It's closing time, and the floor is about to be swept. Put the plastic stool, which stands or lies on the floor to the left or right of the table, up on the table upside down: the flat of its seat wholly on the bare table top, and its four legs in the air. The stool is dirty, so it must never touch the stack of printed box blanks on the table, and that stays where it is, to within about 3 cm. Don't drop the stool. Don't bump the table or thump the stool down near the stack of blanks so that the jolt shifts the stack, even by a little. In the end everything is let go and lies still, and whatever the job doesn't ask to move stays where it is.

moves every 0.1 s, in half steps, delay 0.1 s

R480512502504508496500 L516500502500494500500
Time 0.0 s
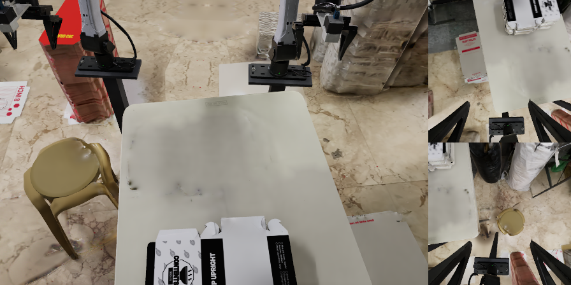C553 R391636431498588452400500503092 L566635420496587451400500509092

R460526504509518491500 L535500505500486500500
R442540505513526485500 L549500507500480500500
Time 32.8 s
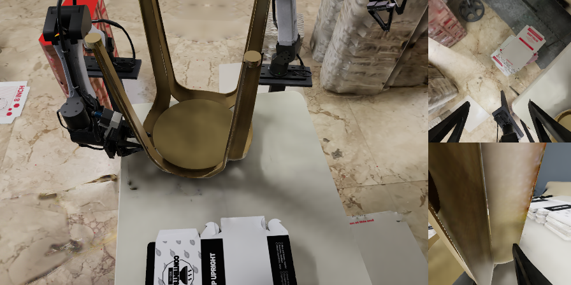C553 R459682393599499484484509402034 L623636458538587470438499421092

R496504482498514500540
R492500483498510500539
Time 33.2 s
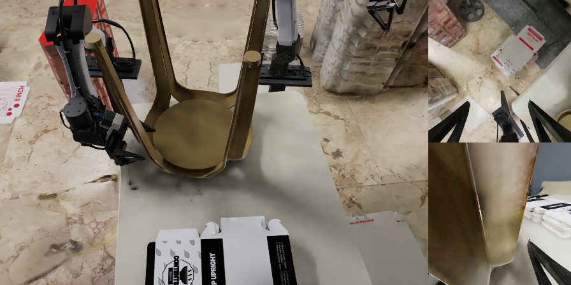C553 R460682391598499479479510403087 L623636458538587470438499421092

R494498499
R494498499
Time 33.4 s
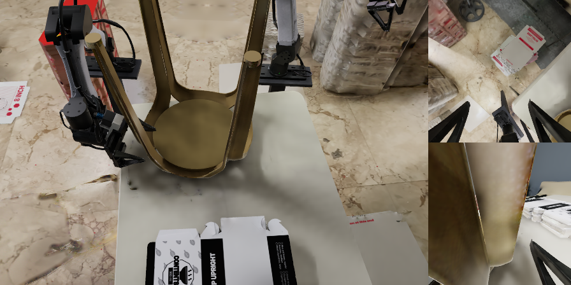C553 R460682391598499478478509403091 L623636458538587470438499421092

R494498499
R476492504
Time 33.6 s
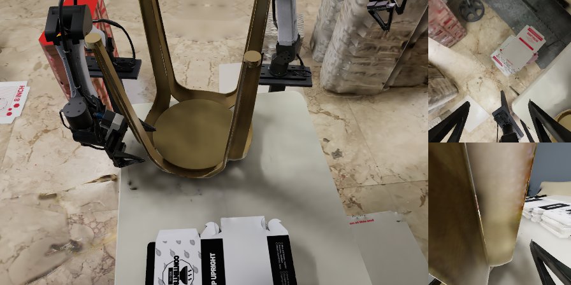C553 R460682391598499478478509403091 L623636458538587470438499421092

R461486510
R451480515
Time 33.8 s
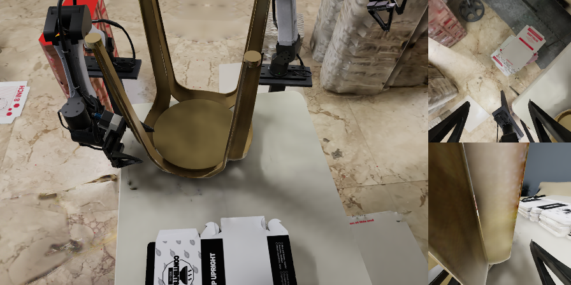C553 R458682390597499476477509403091 L623636458538587470438499421092

R456474522
R464466523496492500500
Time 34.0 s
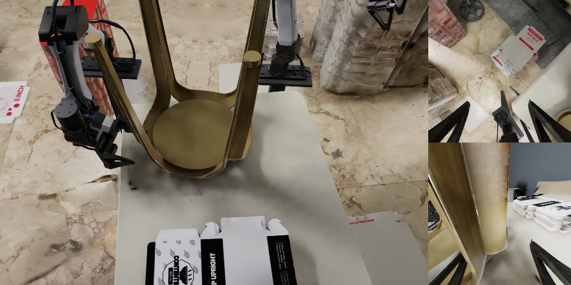C553 R453683390597499475475510404091 L623636458538587470438499421092

R474458525494492501500
R480460524494492501500
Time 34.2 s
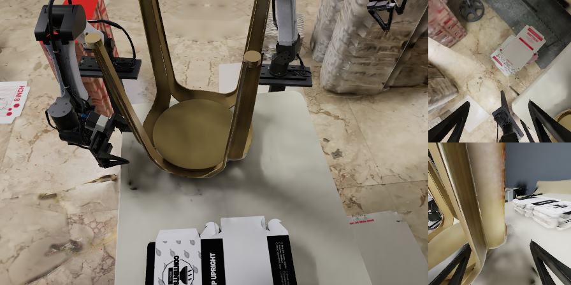C553 R449683390597499475475511404091 L623636458538587470438499421092

R484464522496492500500
R486468519496492500500
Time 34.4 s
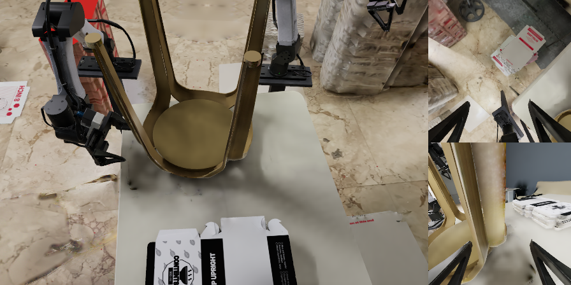C553 R448681391597499475475510404091 L623636458538587470438499421092

R486468519496494500500
R486468519494494499500
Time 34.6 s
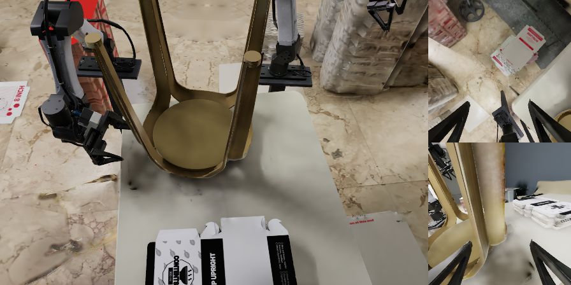C553 R446681391597500475475511404091 L623636458538587470438499421092

R486468519494494499500
R492472519498494500500
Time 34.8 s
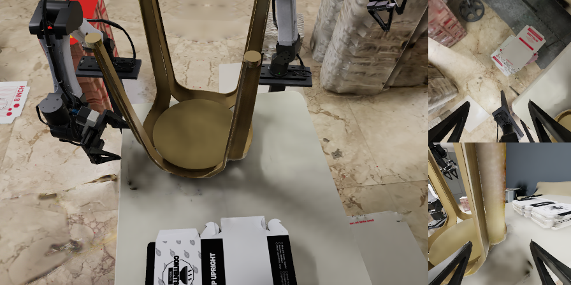C553 R445680392597499475475509403091 L623636458538587470438499421092

R498478516502494500500
R502474516498494500500
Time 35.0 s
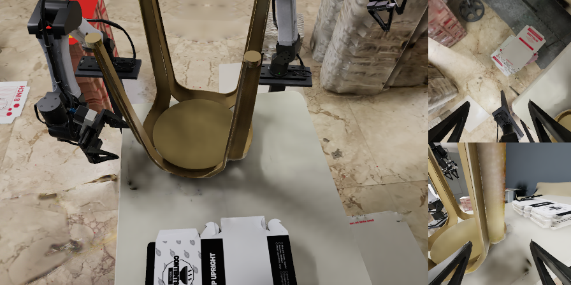C553 R444680392597499475476510404091 L623636458538587470438499421092

R501472514496494500500
R501472514494494501500
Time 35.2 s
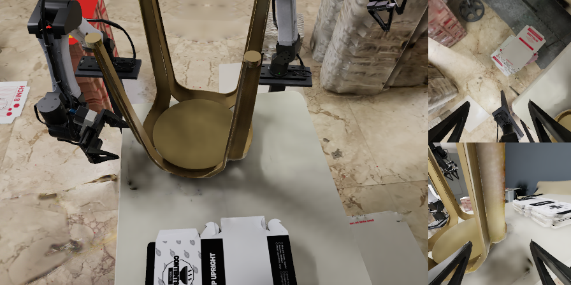C553 R444680392597499476476511404091 L623636458538587470438499421092

R501472514494494501500
R501478512494496501500
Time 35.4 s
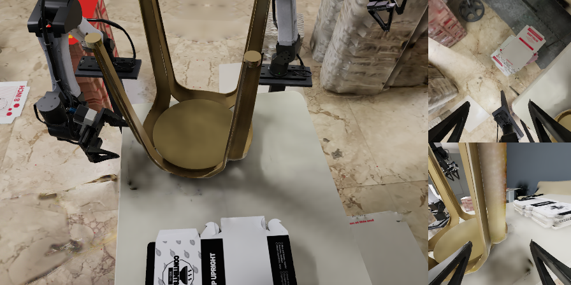C553 R444679393597499477477510403091 L623636458538587470438499421092

R501490508
hold
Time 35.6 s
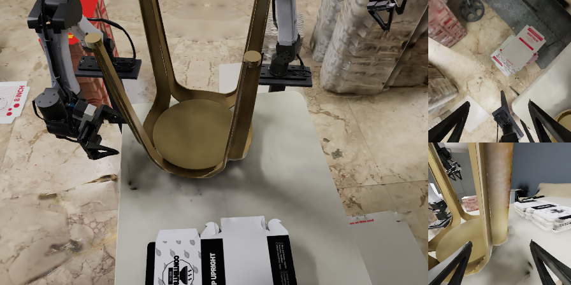C553 R444677394597499478478508403091 L623636458538587470438499421092

hold
hold
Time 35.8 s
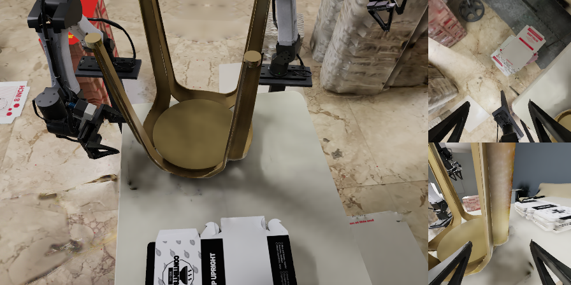C553 R444677394598499478478508403091 L623636458538587470438499421092

hold
hold
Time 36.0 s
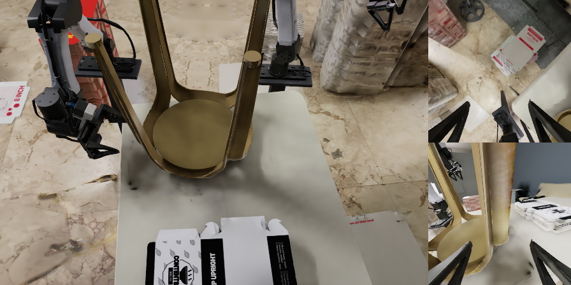C553 R444677394598499478478508403091 L623636458538587470438499421092

hold
hold
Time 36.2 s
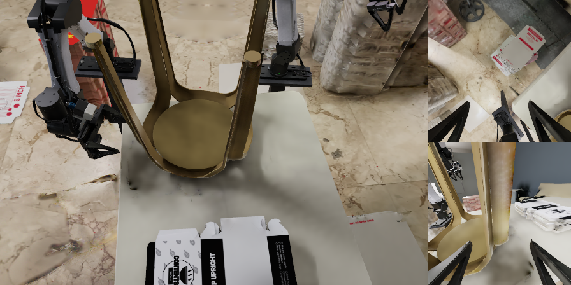C553 R444677394598499478478508403091 L623636458538587470438499421092

hold
hold
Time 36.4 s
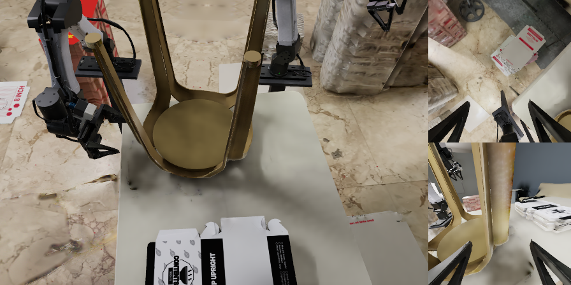C553 R444677394598499478478508403091 L623636458538587470438499421092

hold
hold
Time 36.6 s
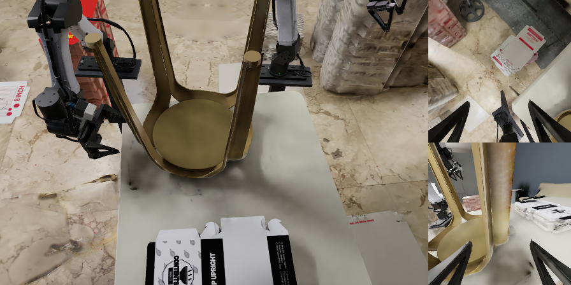C553 R444677394598499478478508403091 L623636458538587470438499421092

hold
hold
